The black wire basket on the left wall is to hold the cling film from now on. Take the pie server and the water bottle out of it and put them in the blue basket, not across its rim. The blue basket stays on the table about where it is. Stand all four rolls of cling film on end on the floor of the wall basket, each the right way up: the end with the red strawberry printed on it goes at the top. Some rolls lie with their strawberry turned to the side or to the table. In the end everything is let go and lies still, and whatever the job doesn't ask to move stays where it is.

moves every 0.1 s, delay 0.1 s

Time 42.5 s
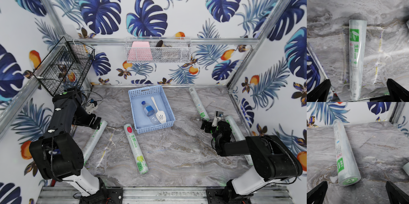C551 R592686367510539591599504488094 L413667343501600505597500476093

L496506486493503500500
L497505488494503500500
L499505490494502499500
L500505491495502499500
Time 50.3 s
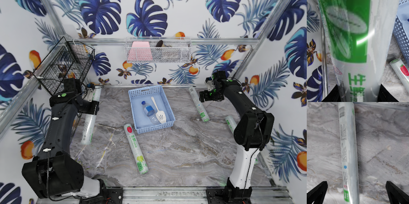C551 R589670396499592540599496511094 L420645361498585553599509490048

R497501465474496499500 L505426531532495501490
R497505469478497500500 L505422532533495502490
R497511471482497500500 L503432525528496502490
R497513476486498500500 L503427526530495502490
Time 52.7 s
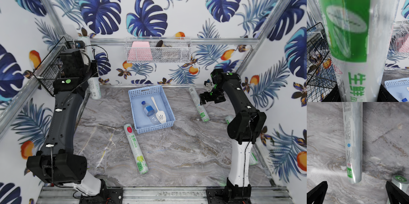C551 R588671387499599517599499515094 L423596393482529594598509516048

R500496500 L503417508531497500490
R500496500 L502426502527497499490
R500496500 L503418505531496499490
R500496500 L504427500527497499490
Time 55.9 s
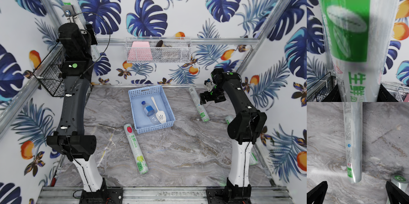C551 R588670387499598518599498515094 L424558405473481594596498527048

hold
L500502500
L500504502
L500505502
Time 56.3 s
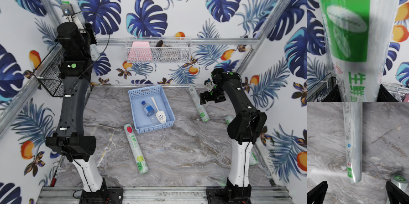C551 R588670387499598518599498515094 L424557404473480594596498527048

L500504502
L500504502
L500503502
L500502502
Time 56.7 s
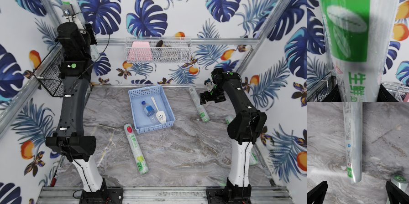C551 R588670387499598518599498515094 L424558404473481594596498527048

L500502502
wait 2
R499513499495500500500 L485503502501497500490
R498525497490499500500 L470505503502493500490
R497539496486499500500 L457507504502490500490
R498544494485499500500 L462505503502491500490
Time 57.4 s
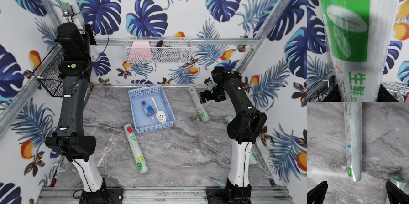C551 R588669388499598518599498516094 L420559404470481594595498530048

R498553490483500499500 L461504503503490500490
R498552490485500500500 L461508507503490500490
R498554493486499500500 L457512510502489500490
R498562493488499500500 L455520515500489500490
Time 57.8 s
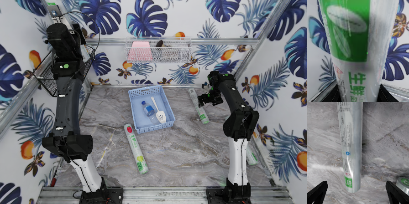C551 R587679387499600507599500516094 L409557402461478589592497539048

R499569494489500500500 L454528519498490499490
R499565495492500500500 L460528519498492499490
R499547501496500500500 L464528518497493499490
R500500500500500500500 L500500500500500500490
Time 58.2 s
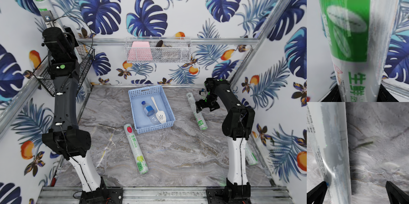C551 R586689385497600501599502516094 L396565406452482586587498548048

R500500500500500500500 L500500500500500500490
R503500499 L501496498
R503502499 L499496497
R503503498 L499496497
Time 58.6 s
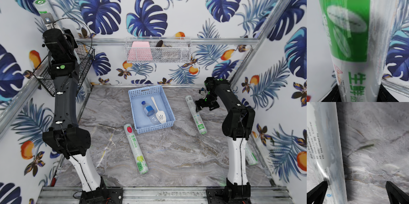C551 R586689385496600502599503517094 L395566406452483586587498549048

R503503498 L499496497
R499492500 L487504502500499500490
R495481502500500499500 L475512506500497500490
R492477502 L470518511499497500490
R486486499500501499500 L465525515497499500490
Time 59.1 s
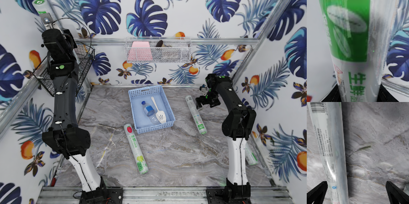C551 R584678389496599510598502518094 L392566405450483585586498551048

R484499495499501499500 L468532521496501499490
R484505495499502499500 L475533523495504499490
R490502498 L485525519497504500490
R492491505505502500500 L493514514499504500490
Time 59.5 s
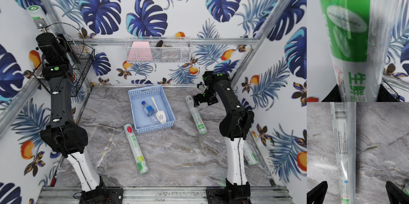C551 R578678387496600508598502518094 L383574409449487585586499551048

R494486507507502500500 L498507510500503500490
R494485508508502500500 L498506508
R494487506507502500500 L497507508
R494492505506502500500 L496509508
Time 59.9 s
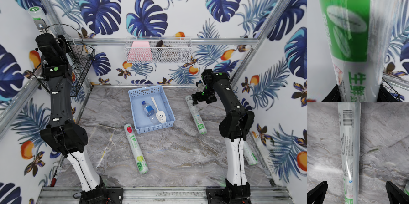C551 R576673389496599515598501518094 L383574409451487586587499550048

R495496505505502499500 L496508508
R495497505504502499500 L496506506
R495496506505502500500 L497501502
R497496505504502500500 L499496498
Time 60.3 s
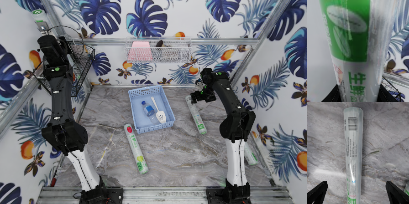C551 R574672390496598518598501518094 L382578412451489587587500549048

R500497504503502500500 L501493496
R501498504 L501493497
R501500503 L501495497
R501500503 L501496497
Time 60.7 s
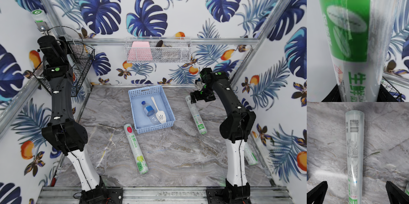C551 R574671390496598519599501517094 L382577412451488587587499549048

R501500503 L501496497
R501500502 L501497498
L501497498
L501497498
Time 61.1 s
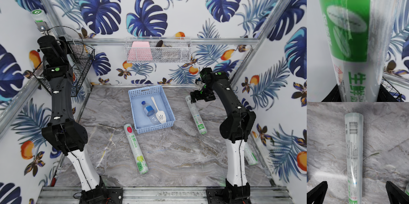C551 R574671391496598521599500516094 L382577412451488586587499549048

L501497498
L501497498
L501497498
L501497498
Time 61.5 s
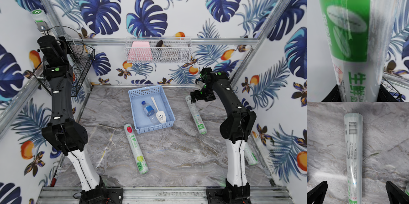C551 R574671391497598521599500516094 L382577412451487586587499549048

L501497498
L501497498
L501498498
L501498498
hold
hold
L500499498
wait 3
L500503502
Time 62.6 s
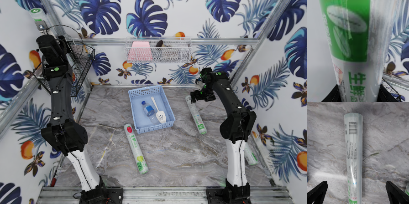C551 R574671391497598521599500516094 L382575411451486586587499549048

L499505503
L499505503
L499505503
R499515500496499499500 L497514508496500499490
R498530500492499499500 L494523513494500498490
R497537500490499498500 L493526515493500498490
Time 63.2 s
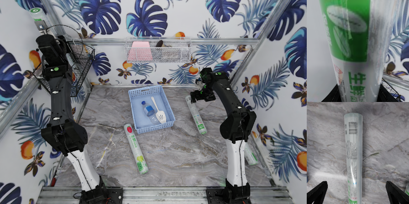C551 R574671391497598521599500516094 L382575411451487586587499549048

R496551501488499498500 L491533521491500497490
R496557499487499498500 L489541525489500496490
R497555498488499498500 L488546526488500496490
R498542499491499499500 L489544522489500496490
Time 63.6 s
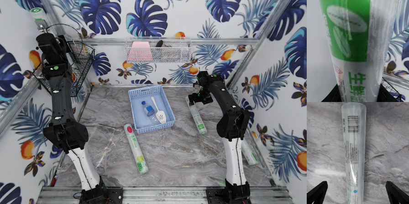C551 R573682391498599512599500516094 L382578413451491587587500549048

R499538499494499499500 L491536516491500497529
R499536500495499499500 L493526512494500498529
R499537500495499499500 L494518509496500498526
R499530503 L494524511495500498500
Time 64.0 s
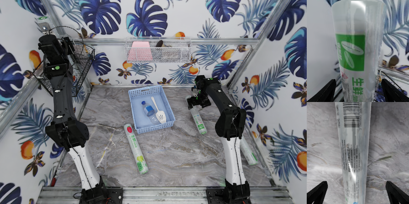C551 R573688390498600509599500517094 L381579414451492587587500549076

R499530503 L493532513492500497500
R499531500496500500500 L492538516491500497500
R499531500496500500500 L493537515491500497500
R500531499496500499500 L496530512492501497500
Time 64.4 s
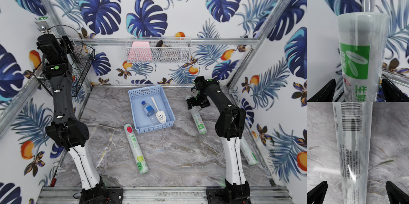C551 R573691391498600509599500517094 L380582416451494587587501550076

R500530500496499500500 L499518506495501498500
R500527500496499500500 L501505501
R500523500496499500500 L501497498
R500523498496500499500 L501493497
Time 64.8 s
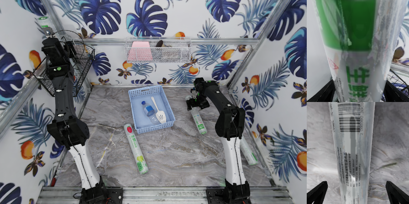C551 R573693391498599510599500517094 L379589418451501587587502549076

R500523498495500499500 L501491497
R500523497495500499500 L501490496
R500522497495499499500 L501490496
R500519498496499500500 L501491496
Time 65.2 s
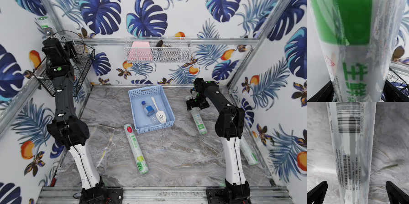C551 R573696391498600508599500517094 L379589418451501587587502549076

R500511499 L501491496
R500502500 L501491496
R500498501 L501491497
R499498501 L501491497
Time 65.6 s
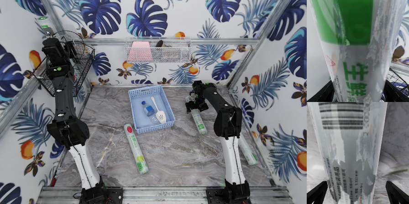C551 R573699390499600505599500517094 L379589418451501587587502549076

R499498501 L501492497
R500498501 L501492497
R500498501 L501492497
R500498501 L501494498
R500498501 L501497499
R500498501
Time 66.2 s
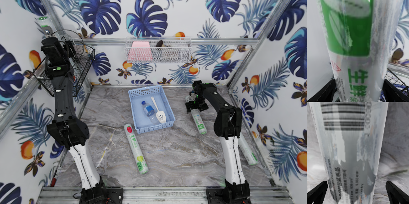C551 R573699390499600505598500517094 L379587417451499587587501549076

hold
L500502501
L500504501
L500504501
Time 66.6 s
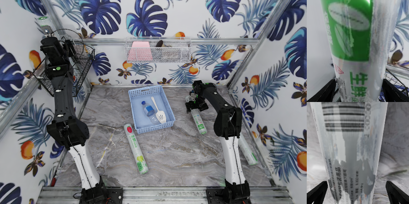C551 R573699391499600506598500517094 L379586417451498587587501549076

L500504501
L500504501
L500504501
L500503501
hold
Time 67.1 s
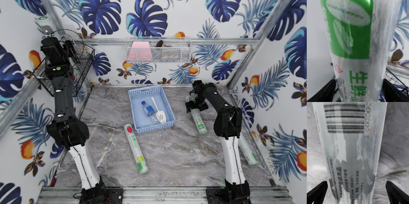C551 R573699391499600506598500517094 L379587417451499587587501549076

hold
hold
R500500500500500500460
R500500500500500500460
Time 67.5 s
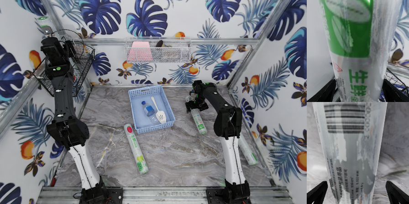C551 R573699391499600506598500517075 L379587417451499587587501549076

R500500500500500500460
R500500500500500499460
R501500500500500499460
R501500500500501499460
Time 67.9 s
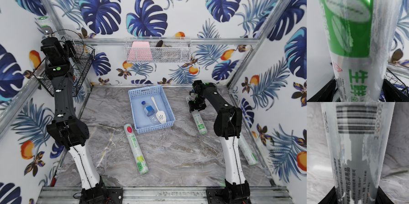C551 R572699391498600506598501517049 L379587417451499587587501549076

R501500500500501499460
R501486500503501499490 L507498488
R501471500505500500490 L515495475
R501457500508500500490 L522487464
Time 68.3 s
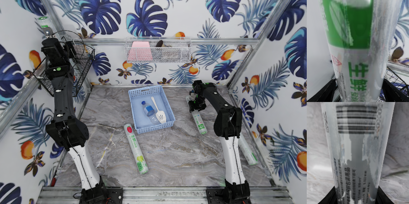C551 R572699391498600506598501517049 L380592415451505587587502549076

R501457500508500500490 L518473470506500502500
R497447496508501502490 L524471474507500503500
R493443492507501504490 L526483477505500502500
R490441488506501506490 L531498478
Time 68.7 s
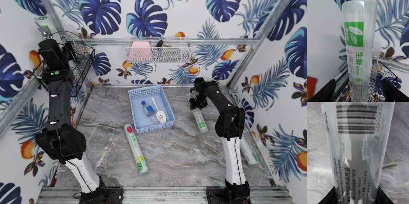C551 R573690391498599511599501517049 L388583404452499587587501548076

R489451490505501506490 L522500485
R480453486502502509490 L522498483503503504500
R472454482500502513490 L523502479505505506500
R466454477498503515490 L529506476505508508500
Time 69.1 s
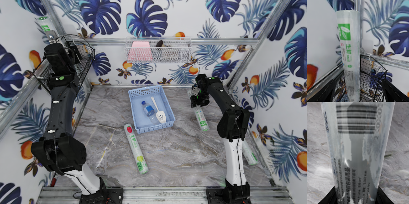C551 R570681389493599512599505516049 L396586396453499588588502547076

R461456471495503518490 L533501476508511511500
R459456468493504520490 L537497477511514514500
R463458471494504519490 L532497482510514513500
R463458470493504519490 L532498484510515514500
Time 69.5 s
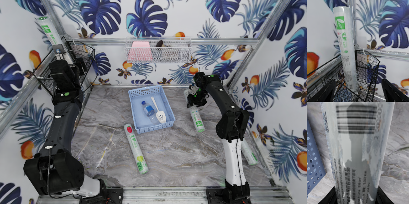C551 R560676383479598505597520512049 L405590387463491592592507538076

R461456468493504520490 L533499483510516514500
R462457470494504519490 L531502484509515514500
R460455468493504520490 L533501482509515514500
R459454467492504521490 L534500481510516514500
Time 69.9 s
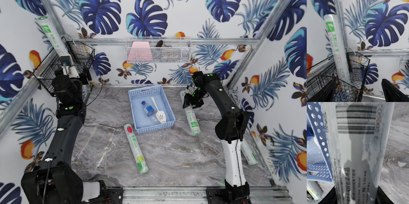C551 R550670377466594499594534507049 L413592381477480595596514526076

R462457468492504520490 L532503482509515514500
R461456467491504520490 L533503482509515514500
R460454466491504521490 L533504481509515514500
R461454465491503521490 L532506481508515514500
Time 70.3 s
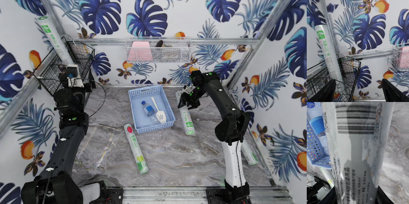C551 R540663371453588494588547501049 L421595374493471596596523514076

R461453464490503521490 L533506480509515514500
R460452465490503522490 L533507479509515514500
R461452466490503522490 L532509480508514513500
R461452465490503522490 L532509479508514513500
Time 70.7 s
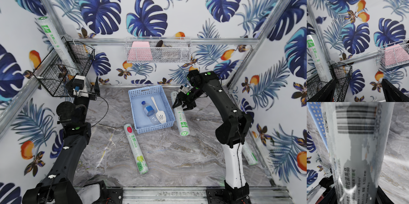C551 R530655363441580488581558494049 L430598367510464593595532502076

R460449467491503523490 L532508479508514514500
R460448468491503524490 L532510479508515514500
R459446469492503524490 L533511479507515514500
R460446469492503524490 L533513478507515513500
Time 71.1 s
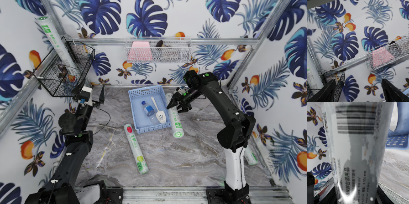C551 R520647355430570483572568485049 L439601359527459587590543492076

R461446470492503524490 L532513478507514513500
R461444471492502525490 L532513478507514513500
R461443472492502526490 L532514478507514513500
R462443472492502526490 L531515478506514513500
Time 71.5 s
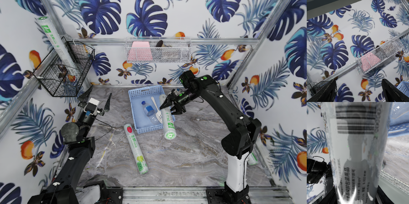C551 R510639348420558482561576476049 L448604351543457579583554484076

R473451478495500521490 L533517476507515514500
R483458486498499517490 L535518474507516514500
R491465492501498514490 L530516479506514512500
R495471493501498511490 L531516478506514513500
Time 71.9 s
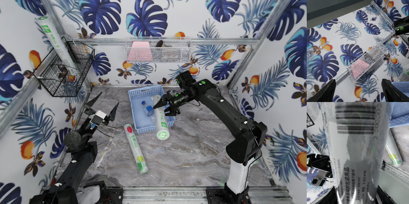C551 R503634345415549481552580470049 L457608343560457568573565477076

R498473492501498510490 L532517477506515513500
R498474491502497510490 L528518481504513512500
R499476491502497509490 L529520480505513512500
R499481492502497507490 L530521478505514513500
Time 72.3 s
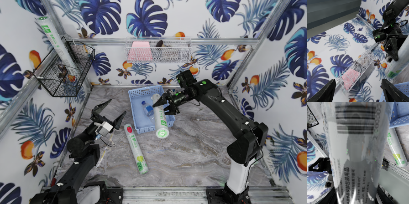C551 R503629344412545482548583471049 L466611335573459555562574474076

R499490495501498504490 L527520481504512511500
L526520481504512512500
R499504501 L525520482504512511500
R500505501 L525521484502511511500
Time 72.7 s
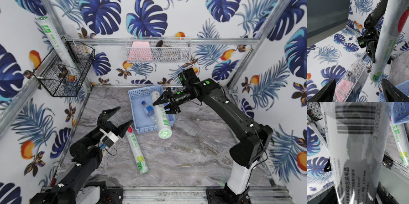C551 R502626343411541481545585473049 L475615327584464541549583473076

R500504501 L517518491500508508500
R500504501 L514516495499506507500
R500504501 L512517498497505506500
R500504501 L513518498497506506500
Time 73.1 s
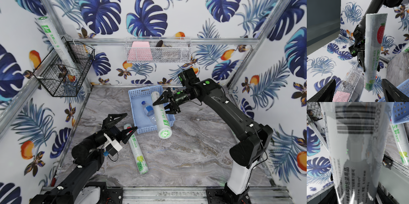C551 R502626343411541481545585473049 L480617321589468531541588475076

R500504501 L511517499496505506500
R500504501 L510516502495504505500
R500504501 L509516503495503505500
R500504501 L509516503494503504500
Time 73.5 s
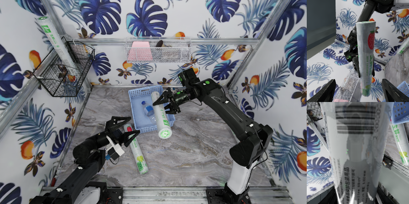C551 R502626343411541481545585473049 L483618318592471526535590476076

R500504501 L508516504494503504500
R500504501 L508516504493503504500
R500503501 L506514506493502503500
R500503501 L504513507493501502500
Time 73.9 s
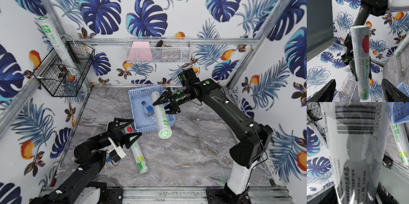C551 R503626343411541480545585473049 L485619316594473522532592476076

R500503501 L502512509493500502500
R500503502 L502512509492500502500
R500503502 L502511509492500501500
R499502501 L502511509492500501500
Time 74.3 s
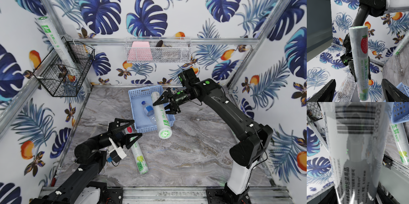C551 R503626343411541480545585473049 L485620316594474523531592476076

R499502501 L501509508493500501500
L501507507495500501500
L500504504
L500502502
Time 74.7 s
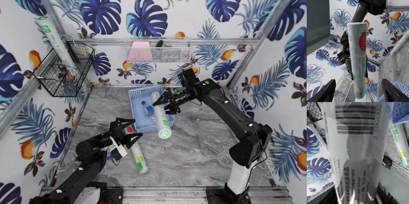C551 R503627343411542481546585472049 L486623318594476524531590470076

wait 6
L500498499
L500498499
hold
L513496507
L525494515
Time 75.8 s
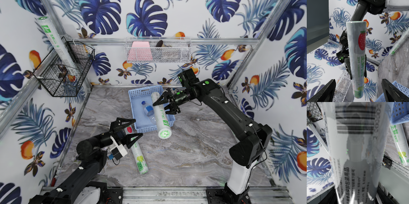C551 R503627343411542481546585472049 L486623318594477523530591470076

L534492523499499499500
L535492532498496499500
L532494533497494499500
L528495531498494499500
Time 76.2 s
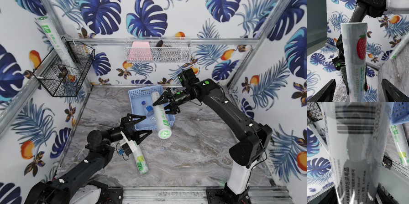C551 R502627343411541481545585473049 L499621323595477518528591468076

L521495526499494499500
L518494520500495499500
L515493515500496499500
L514492511500497499500
